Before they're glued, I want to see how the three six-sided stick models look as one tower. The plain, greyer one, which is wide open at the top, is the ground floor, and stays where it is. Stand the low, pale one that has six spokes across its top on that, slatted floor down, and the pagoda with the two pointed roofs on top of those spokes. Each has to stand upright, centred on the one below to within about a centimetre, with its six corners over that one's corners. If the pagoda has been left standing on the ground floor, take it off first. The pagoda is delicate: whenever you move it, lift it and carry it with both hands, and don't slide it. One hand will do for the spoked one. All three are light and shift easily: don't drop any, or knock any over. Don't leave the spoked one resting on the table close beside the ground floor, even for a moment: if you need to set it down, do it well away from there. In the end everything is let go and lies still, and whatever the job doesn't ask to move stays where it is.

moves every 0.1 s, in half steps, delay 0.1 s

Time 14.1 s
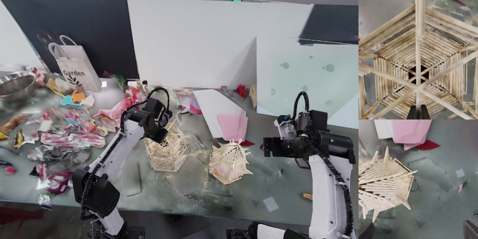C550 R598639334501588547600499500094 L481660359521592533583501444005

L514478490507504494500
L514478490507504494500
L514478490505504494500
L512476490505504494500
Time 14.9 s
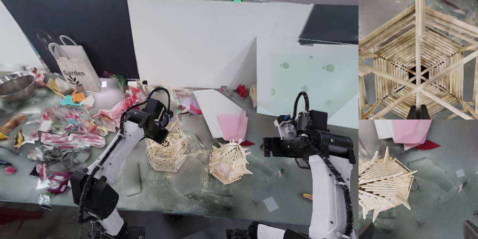C550 R598639334501588547600499500094 L483658358524591534582500442005

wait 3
L500504500
L502508499
L504512499
L503516497
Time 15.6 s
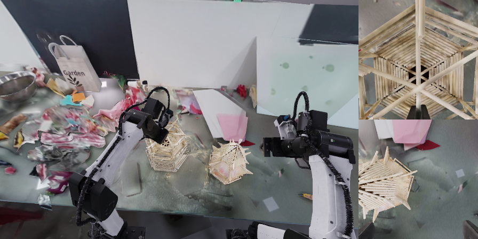C550 R598639334501588547600499500094 L483658358524591535581501442005

L502516499
L501512504
L503506510505498496500
L503506510505498496500
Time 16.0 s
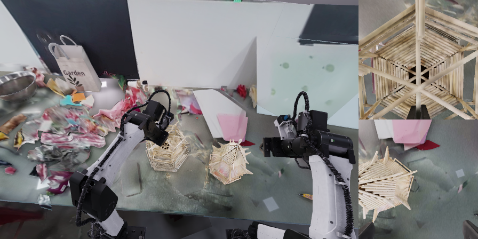C550 R598639334501588547600499500094 L483661356523592532581500441005

L503504511
L503504510
L503502510
L501502510
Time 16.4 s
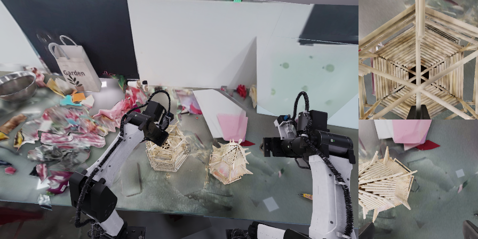C550 R598639334501588547600499500094 L483661356524591533581500441005

L500502508
L500502508
L500502506
hold
